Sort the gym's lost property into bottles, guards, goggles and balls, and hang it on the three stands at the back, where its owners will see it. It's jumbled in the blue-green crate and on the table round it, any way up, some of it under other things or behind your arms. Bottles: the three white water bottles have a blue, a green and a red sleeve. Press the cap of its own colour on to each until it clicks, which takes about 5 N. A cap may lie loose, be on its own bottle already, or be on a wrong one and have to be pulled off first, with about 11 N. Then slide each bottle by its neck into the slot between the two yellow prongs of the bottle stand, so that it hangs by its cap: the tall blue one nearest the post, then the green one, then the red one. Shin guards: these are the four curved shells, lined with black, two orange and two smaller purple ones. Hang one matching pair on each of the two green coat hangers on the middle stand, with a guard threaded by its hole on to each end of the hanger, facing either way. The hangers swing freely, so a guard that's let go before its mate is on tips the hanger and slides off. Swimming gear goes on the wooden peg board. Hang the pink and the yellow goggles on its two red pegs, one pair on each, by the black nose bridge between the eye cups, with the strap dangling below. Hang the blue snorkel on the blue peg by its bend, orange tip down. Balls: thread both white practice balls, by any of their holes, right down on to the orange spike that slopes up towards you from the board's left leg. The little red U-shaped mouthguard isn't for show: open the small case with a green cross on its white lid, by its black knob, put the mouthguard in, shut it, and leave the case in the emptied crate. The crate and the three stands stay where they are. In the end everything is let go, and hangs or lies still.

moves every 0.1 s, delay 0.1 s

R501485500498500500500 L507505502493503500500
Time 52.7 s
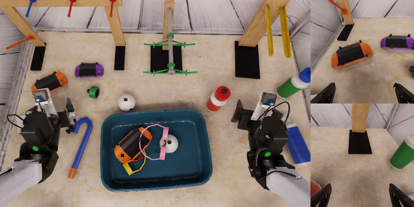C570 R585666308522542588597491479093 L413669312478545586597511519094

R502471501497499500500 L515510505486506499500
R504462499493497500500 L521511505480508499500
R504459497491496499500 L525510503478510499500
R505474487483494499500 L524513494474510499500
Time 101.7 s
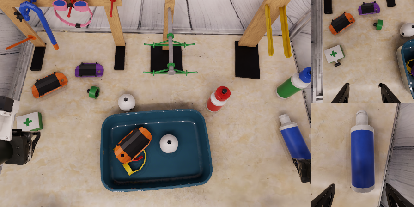C570 R621667263509587548597480517082 L418633276505584554599500489051

R500504506506497498500
R500501505505498498500
R499500504504498499500
R498501502503498499500
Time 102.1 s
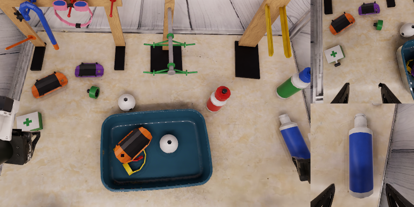C570 R622668264511585551596478517082 L418633276505584554599501489051

R497502501503498500500
R498501501
hold
R500498502
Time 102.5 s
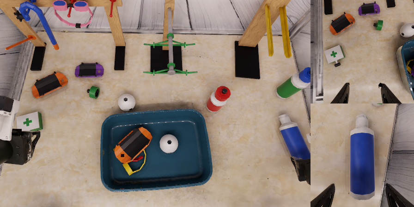C570 R621669264510585552596478518082 L418633276505584554599501489051

hold
hold
hold
hold
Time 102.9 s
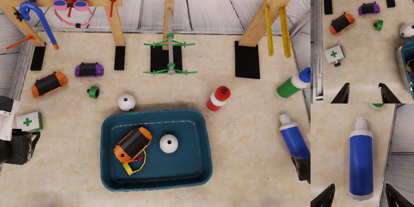C570 R621668265510584554596477518082 L418633276505584554599501489051

R500512507499499500500
R501521514
R502528518499498501500
R502522514
R505516513
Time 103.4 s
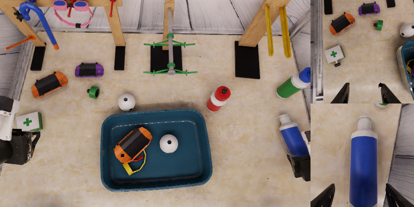C570 R621674268508584553595478521082 L418633276505584554599501489051

R505513513
R504516512
R503517509
R504514507
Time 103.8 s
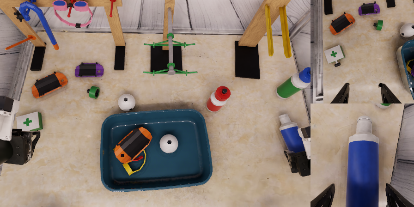C570 R622678271507583555595478521082 L418633276505584554599501489051

R503512507
R502512507
R502513506
R502513505
